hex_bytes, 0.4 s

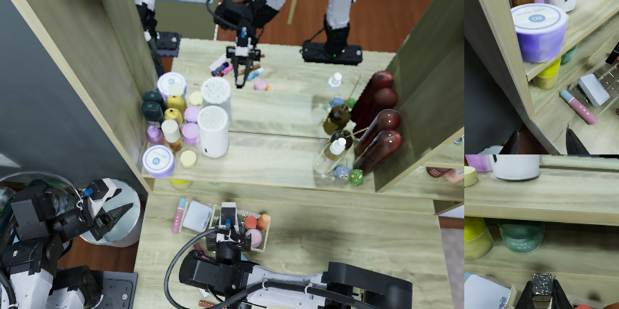R 4 795 192, 3 33 94, 100 -3 -2, 17. L -245 755 210, 66 48 57, 65 0 -76, 41. Camera 896, 1 92 40, 100 -1 0

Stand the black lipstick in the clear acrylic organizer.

78280C82E7D57F881EF918008008008008008008F7
